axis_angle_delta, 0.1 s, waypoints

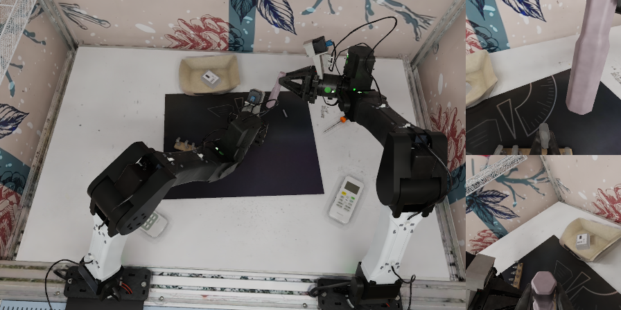R 500 -103 189, 22 96 -15, 84 -26 -47, 19. L 447 -37 101, 86 -31 -41, -34 -94 0, 5. Camera -41 17 891, 42 0 -91, 5 -100 2

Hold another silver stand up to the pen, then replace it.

right position: 0.0 0.0 0.0; rotation: -0.24 0.96 0.14 0.1; gripper: 0.7
left position: 0.7 -3.5 -0.5; rotation: 0.29 0.80 -0.53 2.2; gripper: 0.2
